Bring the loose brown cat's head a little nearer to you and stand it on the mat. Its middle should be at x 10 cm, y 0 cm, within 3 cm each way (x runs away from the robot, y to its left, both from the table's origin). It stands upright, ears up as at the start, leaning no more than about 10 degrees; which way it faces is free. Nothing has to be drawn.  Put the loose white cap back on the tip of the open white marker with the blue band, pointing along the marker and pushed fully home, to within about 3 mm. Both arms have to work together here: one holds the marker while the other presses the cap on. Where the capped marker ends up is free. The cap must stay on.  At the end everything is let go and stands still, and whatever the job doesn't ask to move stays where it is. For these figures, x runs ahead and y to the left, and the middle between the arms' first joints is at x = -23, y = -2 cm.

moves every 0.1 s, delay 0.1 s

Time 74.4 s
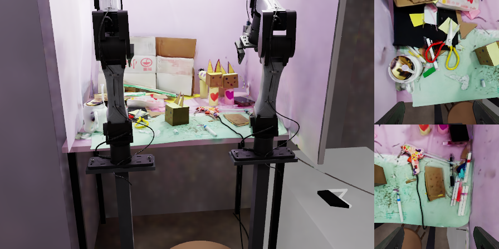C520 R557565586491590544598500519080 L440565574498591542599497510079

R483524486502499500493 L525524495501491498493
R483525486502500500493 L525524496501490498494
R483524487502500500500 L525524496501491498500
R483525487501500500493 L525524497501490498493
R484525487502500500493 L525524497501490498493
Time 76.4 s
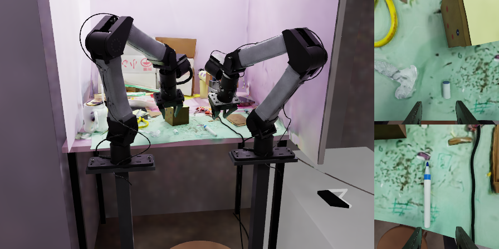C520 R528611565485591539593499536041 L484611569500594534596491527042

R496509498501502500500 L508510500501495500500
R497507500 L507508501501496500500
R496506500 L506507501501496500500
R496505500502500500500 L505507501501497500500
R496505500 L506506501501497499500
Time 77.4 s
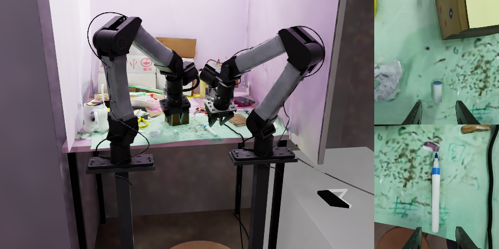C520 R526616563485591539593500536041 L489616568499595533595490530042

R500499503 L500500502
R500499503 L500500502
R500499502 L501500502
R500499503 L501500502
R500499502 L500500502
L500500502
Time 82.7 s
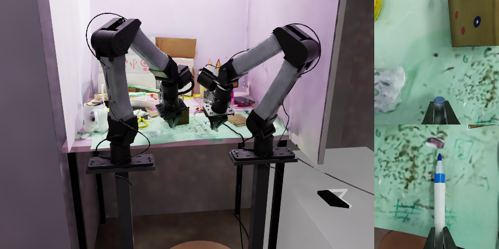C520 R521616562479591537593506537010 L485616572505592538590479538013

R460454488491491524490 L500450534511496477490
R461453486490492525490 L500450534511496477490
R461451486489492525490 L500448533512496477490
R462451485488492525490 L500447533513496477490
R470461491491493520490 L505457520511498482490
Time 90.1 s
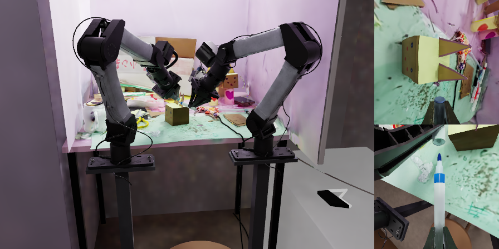C520 R503597558444581516579545542010 L489596585533574559567438540013

L498506498
L498506498
L498506498
L498506498
L498506498
L498505499
L498504500
L498503500
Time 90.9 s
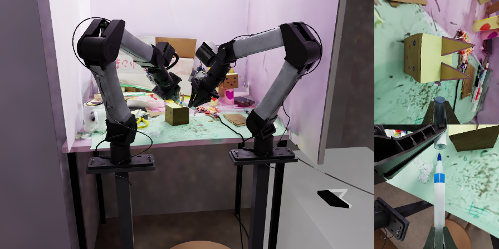C520 R503597558444581516578545542010 L489597584532574559567439541013

L499503499
L499503499
L499503500
L499502500
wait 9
L501501498
L501500496
L502500494
L503499493
L504498492
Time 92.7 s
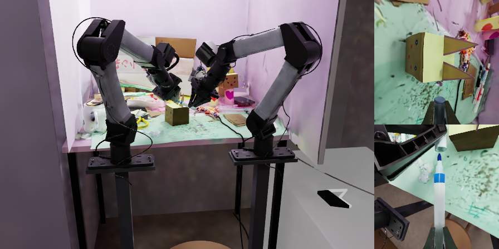C520 R503597558444581516578545542010 L489598583531575558568439542012

L504497491
L505498490
L506498489
L506498489
L506498488
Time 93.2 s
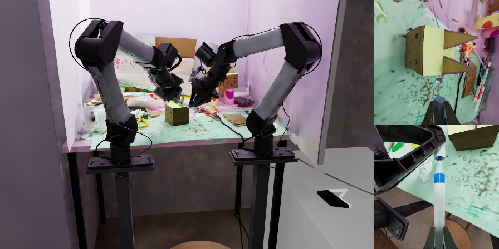C520 R503597558444582516579545542010 L490597581530575559568440542012

L505498491
R499499502501500500490 L504498493499501498490
R499498504502501500490 L507499491498503497490
R499497506502502500490 L510500489497504496490
R499497507503502500490 L511501489497505496490
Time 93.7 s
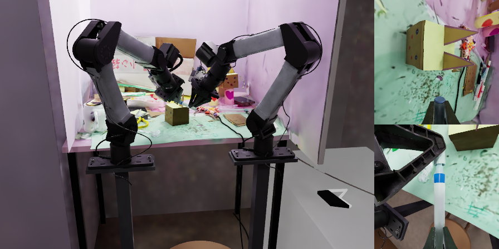C520 R503597558444582516578545543010 L491597580530575559568440542012

R498497507503502501490 L510501489497505496490
R498497506502502501490 L510501489497505497490
R498497506502502501490 L510501490497505497490
R498497506502502501490 L510501490497505497490
R499497506502502501490 L510501490497505497490
R499497506502503501490 L510500490497505497490
R499497506502503500490 L510501490497505497490
R499497506502503500490 L510500491497505497490
R498497506502502501490 L507501493498503497490
R498497506502502501490 L505500495498502498490
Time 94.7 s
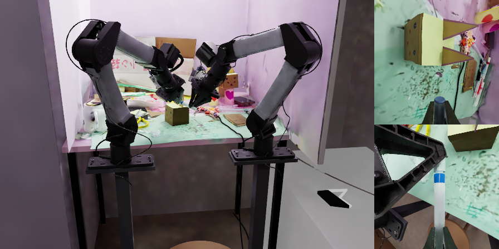C520 R503597558445582517579544543010 L492597578532575558568439541012

R498497505 L505501494498502498490
R498497505502502501490 L505500495498502498490
R498497505502502501490 L505500495498502498490
R498497506502502501490 L505500495498502498490
R498497505502502501490 L505500495498502498490
R498497505 L505500495498502498490
R498497505 L505500495498502498490
R498497505 L505500495499502498490
R498497505 L505500496499502498490
R498497505 L505500496499502498490
R495495510503503501490 L505500496499502498490
R492493515504503501490 L505500496499502498490
R490492519504504501490 L506501496498502498490
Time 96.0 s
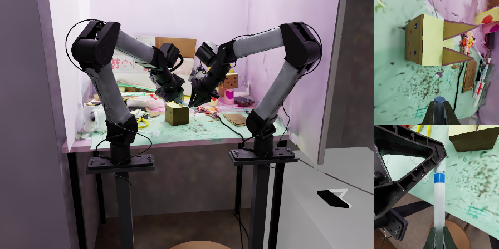C520 R502597558444581517578545544010 L491597578531575559568440542012

R490491521505504501490 L507501495498503497490
R490490522505505501490 L509501494497504496490
R492490520505505501490 L511502492497505495490
R493489520505505501490 L513502492497506495490
R492488522506506501490 L514502491496506495490
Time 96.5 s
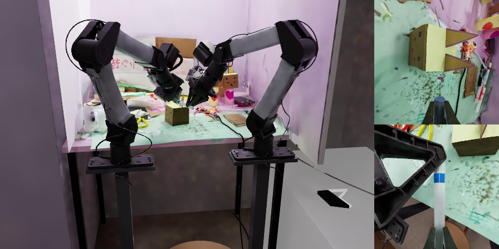C520 R500597560444582516578544544010 L489597580527575561568440543012

R491487524506506501490 L514502490496507495490
R491486525507507501490 L516502490496507494490
R493487525507507502490 L517502489496508494490
R494487524507507502490 L519502488495509493490
R495487523507507502490 L519502488495509493490
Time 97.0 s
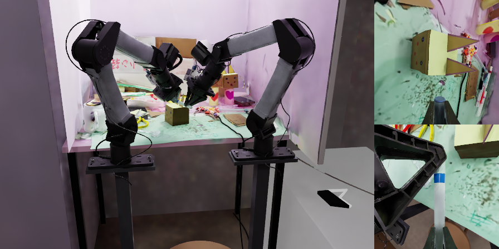C520 R499597561445582516578544545010 L488597580525574562568441544012

R495487523507507502490 L520502487495509493490
R496487523507507502490 L520502487495509493490
R496487523507507502490 L520502487495509493490
R496487523507507502490 L520502487495509493490
R496487523507507502490 L520502487495509493490
R496487523507507502490 L520502487495509493490
R496487523507507501490 L520502487495509493490
R496487523507507502490 L520502487495509493490
R496487523507507502490 L520502487495509493490
R496487523507507502490 L521502487495509493490
R496487523507507502490 L521502487495509493490
R500500500500500500490 L521502487495509492490
L521502487495509492490
L521502487495509493490
R499499502 L520502487495509493490
R499499502 L520502487495509493490
R505501497 L520502488495509493490
R509502492500501501490 L520501488495509493490
R512503490 L520501488495509493490
R509503492 L517501490496508494490
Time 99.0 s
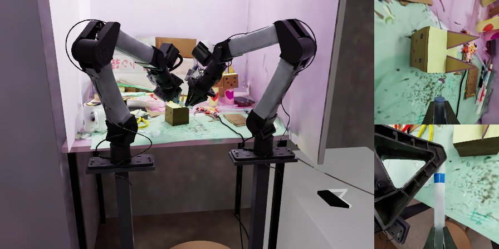C520 R500597559444581516578546542010 L490597579528575560569441542012

R508504492500498500490 L513501492496506494490
R509505492 L511501493497505495490
R510506490500497499490 L510501494497504495490
R511507490500497499490 L508501495497504496490
R511508489500497498490 L506502496497503496490
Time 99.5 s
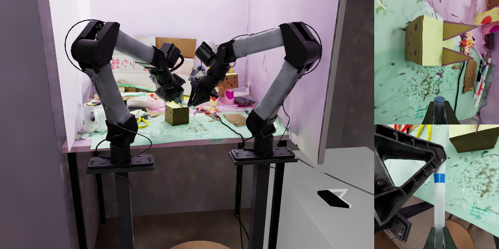C520 R502596558443581517579547540010 L492597578531575559569440541012

R512509489500496498490 L505502497497502497490
R510509490500496498490 L503502498498501498490
R508509491500496498490 L501502499
R507508492500496497490
R507508492500495497490 L499502501
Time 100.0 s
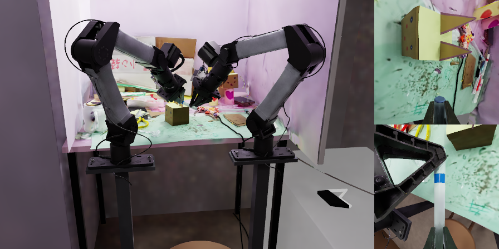C520 R504596557443580517579548539010 L494597577534575557568439540012

R506508493500495497490 L499502501
R506508493500495497490 L499502501
R506508493500495497490 L499502501
R506508493500495497490 L499502501
R506508493500495497490 L499502501
R506508493500495497490 L499502501
R505508493500496498490 L498502501
R504508494500496498490 L498502501
R503507494499497498490 L498501501
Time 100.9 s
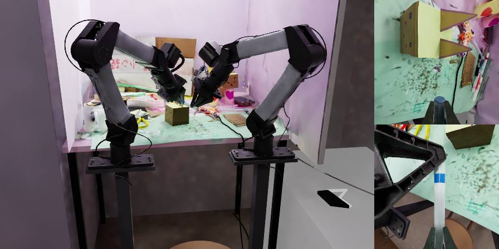C520 R505597556443580517578547541010 L494597576536575556567438540012

R502507495499497498490 L498501502
R502507495499497498490 L498501502
R502507495499498498490 L498501502
R502507495499498498490 L498501502
R502507495 L498501502
R502506496 L498501502
R502506496 L498500502
R502506496 L498500502
R502506496 L498500502
R502506496 L498500502
R502506496 L498500502
R502505496 L497500502
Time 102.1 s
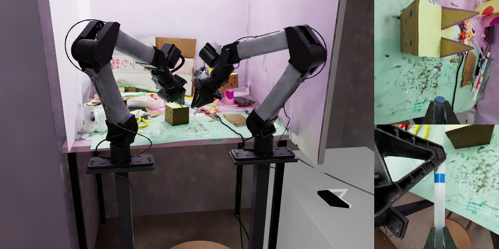C520 R505597556443581517578546542010 L495598576536576555567438541012

R502505496 L497499502
R501504496 L497499502
R501504497 L497499502
R501504497 L497499502
R501504497 L497499502
R501504496 L497499502
R501504496 L497499502
R501504497 L497499502
R501504497 L498499502
R501504497 L498499502
R501504497 L498499502501500500530
R501504497 L498499502501500500530
R500503497 L499498501501500500521
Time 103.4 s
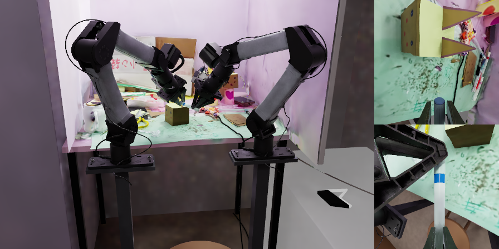C520 R505598556444581517578545544010 L494598576536576555567439541030

R499500499497502501490
R499500499497502501490 L501498500
R499500499498502501490 L501498500
R509511506501504495490 L494490503498502502500
R519521512505505490490 L487482507496503505500
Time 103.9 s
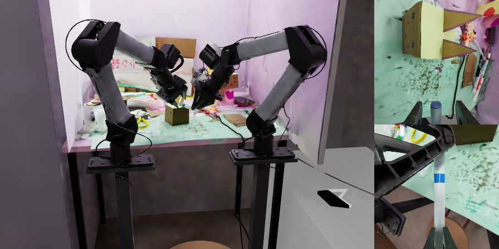C520 R506599555444582515577544545010 L492599576534578553568441543041

R517518512505505491490 L493478510499503503500
R521520518508507488490 L505472521499506503513
R524523523510508486490 L507477523493508507513
R521519520508508488490 L508481522495507505507
R524522521509508487490 L509478525496508505510
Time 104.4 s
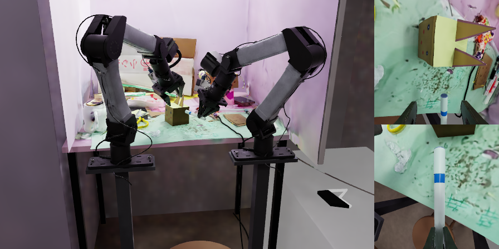C520 R513608558457587522583529548010 L489596581526588540576455548054

R526525524510508485490 L507477525492508508510
R523520520508507487490 L508479524496506506505
R525521520508507486490 L508481526496506505510
R524520521509508487490 L506482522494505507510
R524521519508508487490 L507483526495505506505
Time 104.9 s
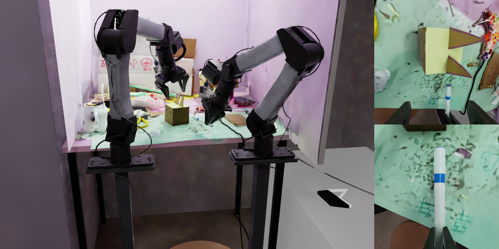C520 R520616563470590532587512548010 L489592587518596523583473549073

R520518515506507489490 L506488526494505507510
R515513514505507492490 L504491525494504507510
R513511512504507494490 L505493526495504507505
R510508510503507496490 L503495522496503507509
R508506508502506497490 L502495520498503506509
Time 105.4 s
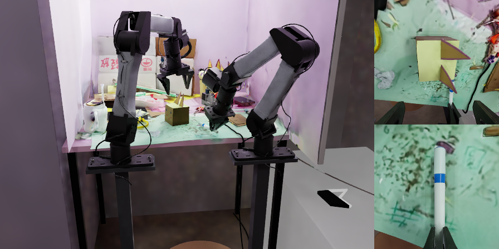C520 R524622565478590537588502548010 L491591594509599507587488547087

R506505507502506498490 L501496518499502505505
R506505507502506498490 L501496517499502505500
R506505507501507499490 L501497516499502506500
R505505507501506499490 L501498516499502506500
R505504506501506499490 L500498514501501504500
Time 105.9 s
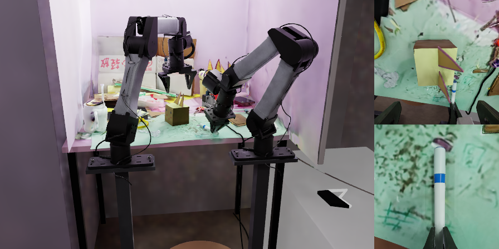C520 R524624565479590537588501548010 L491592598503600499589498546091

R505503506501506499490 L500497511503501503500
R505502505501506499490 L500495507503500502500
R506502505500506499490 L500494507503500502500
R506502505500506499490 L500495507503500501500
R505502505501506499490 L500497506503500501500
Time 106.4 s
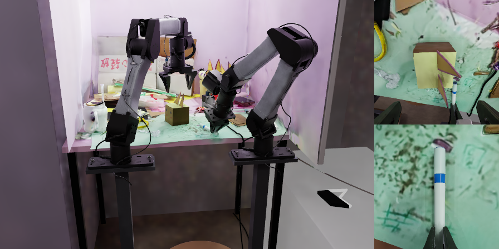C520 R524624566478590538588501548010 L491592599502600499589499545091

R505502505500506499490 L500497506503500502500
R505502505500506499490 L500497505
R505502505500506499490 L500497505
R505502505500506499490 L501497505
R505502505500506499490 L501497505
R505502504500506499490 L501497505
R504502503500505499490 L501497505
R504502502500504499490 L501497505
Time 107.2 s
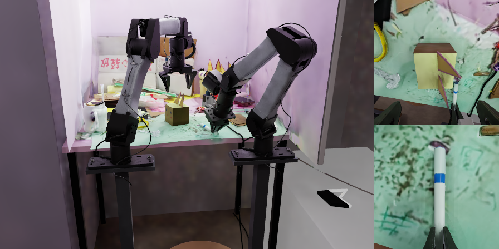C520 R525624567480590539589500546010 L491592599502600499589499545091

R503501501500503499490 L501497505
R503501501499503499490 L501497505
R502501500499503499490 L501497505
R502501500 L501497505
R502501500 L501497505
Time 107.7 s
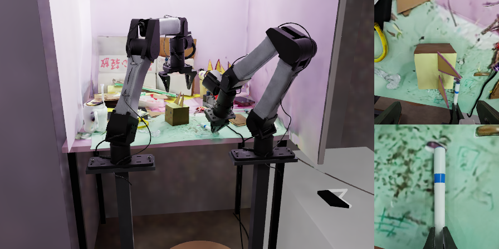C520 R525624567480590539589500545010 L491592600501600500589499545091

R502501500 L501498503
R502501500 L501499502
R502501500 L502499502
L502499502
L501499502
L501499502
L502499502
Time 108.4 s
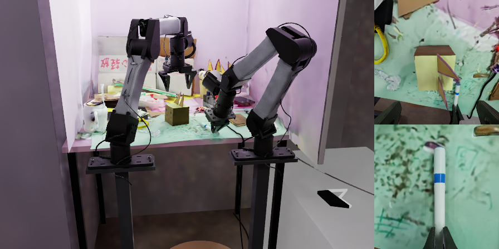C520 R525624567481590540590499544010 L491592600501600501589499545091

L502499501
L501499501
L501499502
L501499501
R500500500500500500514 L501499501
